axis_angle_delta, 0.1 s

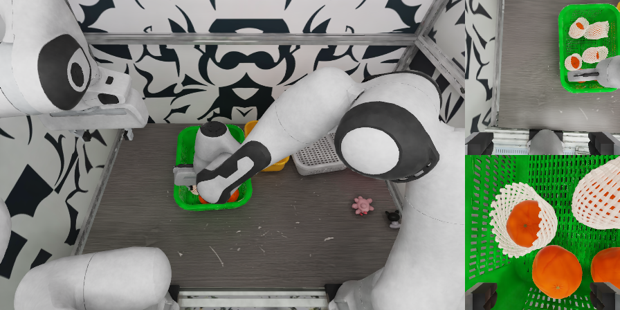R 351 155 106, -2 16 -99, 13 -98 -17, 78. L 278 336 445, 0 0 -100, 4 -100 0, 78. Camera -103 67 858, 62 -1 -79, -1 -100 1

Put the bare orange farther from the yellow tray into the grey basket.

right position: 0.0 0.1 -3.3; rotation: 0.61 0.79 -0.06 0.4; gripper: 7.8
left position: 0.0 0.0 0.0; gripper: 7.8
